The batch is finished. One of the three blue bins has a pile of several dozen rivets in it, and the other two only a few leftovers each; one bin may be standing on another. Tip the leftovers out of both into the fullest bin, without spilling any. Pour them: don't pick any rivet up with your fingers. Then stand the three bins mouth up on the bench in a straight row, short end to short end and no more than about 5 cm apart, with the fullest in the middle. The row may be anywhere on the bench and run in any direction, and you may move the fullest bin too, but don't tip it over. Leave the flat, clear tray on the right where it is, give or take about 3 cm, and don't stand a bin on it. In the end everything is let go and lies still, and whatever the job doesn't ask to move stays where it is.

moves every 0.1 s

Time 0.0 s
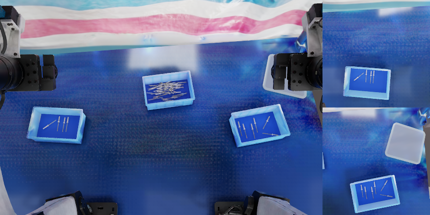C570 R569637322501588547600499500095 L432636323499588547600501500094

L500506501501494500460
L499513501503489500460
L498524502506478501476
L496527503509468502500
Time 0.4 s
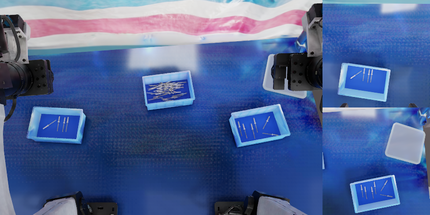C570 R569637322501588547600499500095 L433644323494589546600501510054

L493528506513460503500
L488528510515455504500
L484529511516452506500
L483527511517450507500
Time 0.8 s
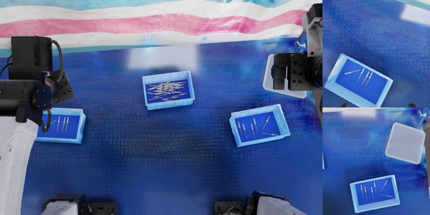C570 R569637322501588547600499500095 L434658323474585545590504544053

L483527510517449509500
L482528509517449510500
L482531507515450511500
L482530503514451512500
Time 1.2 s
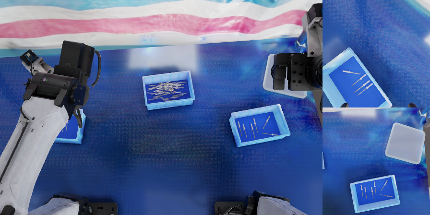C570 R569637322501588547600499500095 L432671326449579535562506578053

L483528501513452513500
L484528498512454513500
L482525497510460513500
L480521496509466512500
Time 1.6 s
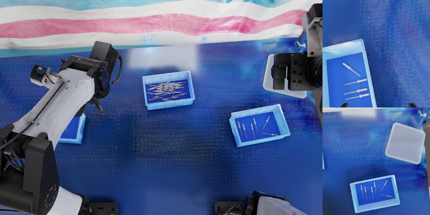C570 R569637322501588547600499500095 L430685328432572514525504597053

L480515494507476511500
L481511494504484509500
L484502494502491507500
L487497495500495506500
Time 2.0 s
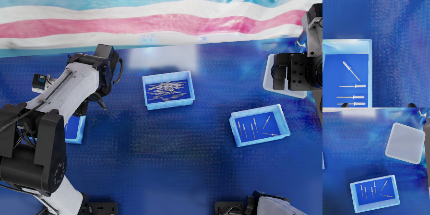C570 R569637322501588547600499500095 L427690328428569507509499600053

L490496494498498506500
L491496493497499506500
L492496493497499506500
L492496492496499506500
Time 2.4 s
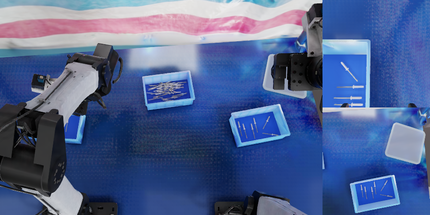C570 R569637322501588547600499500095 L427689329428569508508497600053

L492496492496499506500
L492496492496499506500
L492496492496499506500
L492496491495500506500
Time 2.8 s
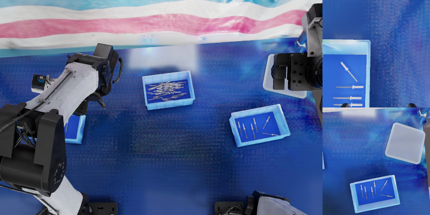C570 R569637322501588547600499500095 L427689329428568508508497600053

L492496491495500506500
L492496492495500506500
L492496492495500506500
L492496492495500506500
L492496492495500506500
L492496492495500506500
L493497492495500505500
L495499492496499504500
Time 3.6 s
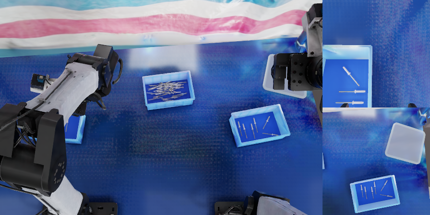C570 R569637322501588547600499500095 L426688328425566507508498600053

L496500494496499502500
L497500495
L498500496
L499499497
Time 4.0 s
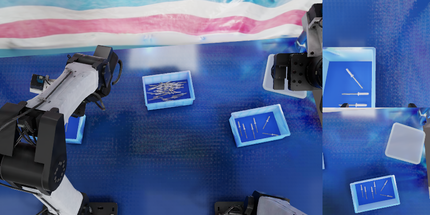C570 R569637322501588547600499500095 L425689327424565506508500600053

L499499497
L499499497
L499500498
L499500498
L495507503501502500500
L490515508502503500500
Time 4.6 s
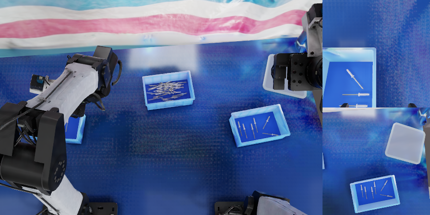C570 R569637322501588547600499500095 L424690327424565506508500600053

L484526508502503500500
L481532509502502500500
L483532507
L486529505500502500500
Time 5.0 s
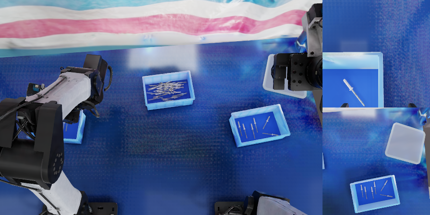C570 R569637322501588547600499500095 L418699326424565504507502600053

L491520505
L493514504500501500500
L496508504500501500460
L498504504500501500460
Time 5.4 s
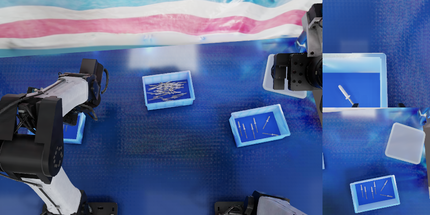C570 R569637322501588547600499500095 L415704326424565504507502600025

L500502503500502500465
L500503501499501500486
L501504500
L501506500
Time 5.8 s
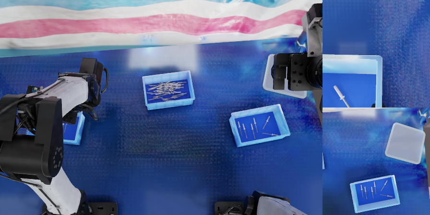C570 R569637322501588547600499500095 L415703326423564505508502600003

L501506500
L502506500
L503496500500501498498
L505487501501502498498
L513471500501508498498
L520456500501514498498
L534450499500523498498
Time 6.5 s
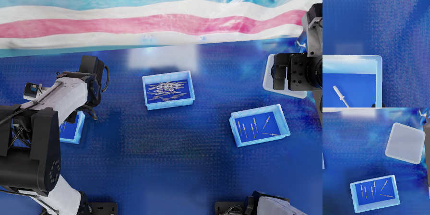C570 R569637322501588547600499500095 L418695327424564512515498599003

L544453495498530498498
L554469491495533499498
L559480489494534500498
L563489490495534500498
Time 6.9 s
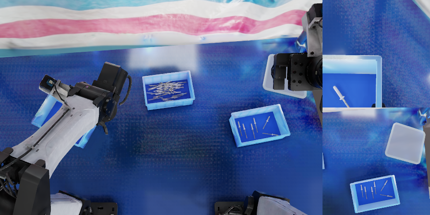C570 R569637322501588547600499500095 L436684325432563537547499588003

L564492490496534499498
L565492491497533497498
L565491492498533495498
L565492493497532492498
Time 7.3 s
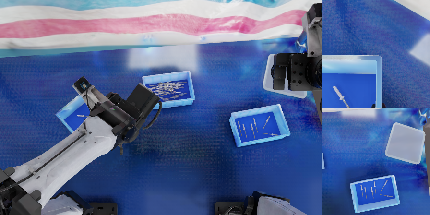C570 R569637322501588547600499500095 L456682322450565557575501566003

L565493493496532490498
L567493494496532488498
L570492494495533486498
L572490495494534485498
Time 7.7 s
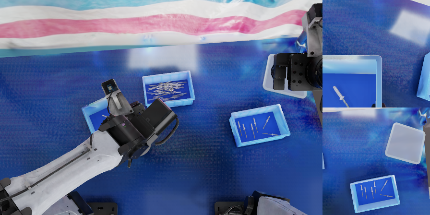C570 R569637322501588547600499500095 L474683318473572564592499540003

L574487496494534484498
L577483497493535483498
L580481496493535482498
L580482495492535483498
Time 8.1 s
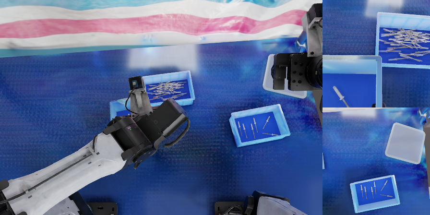C570 R569637322501588547600499500095 L491681316500580560599491512003

L579484494491535484498
L569485494492531486498
L560484494495527487498
L544484496498519489498
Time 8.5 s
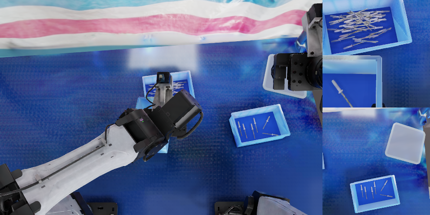C570 R569637322501588547600499500095 L506681314519585549598484489003

L533484497500513491498
L525483500501509491498
L522483502502507491498
L520483502503506492498
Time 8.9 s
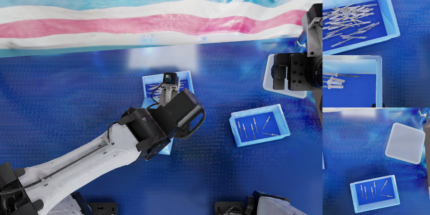C570 R569637322501588547600499500095 L508682313522586546597483484003

L519483503503505492498
L519483503503504492498
L519483503503504492498
L519483503503504492498
L519483503503504492498
L519483503503504492498
L519483503503504492498
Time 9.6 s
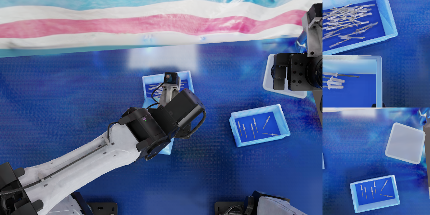C570 R569637322501588547600499500095 L509681313523586546597483484003

L517485503503504493498
L512490503502503494498
L506494502501502497498
L503496501
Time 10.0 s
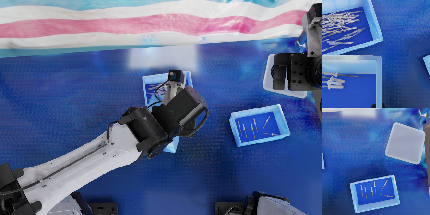C570 R569637322501588547600499500095 L513678314529584547596478481003

L502497501
L501497501
L501497501
L501497501
L501497501
L501497501
L501497501
L501497501
L501497501
L503495504497497497498
L505492507493495495498
L509489513485490492498
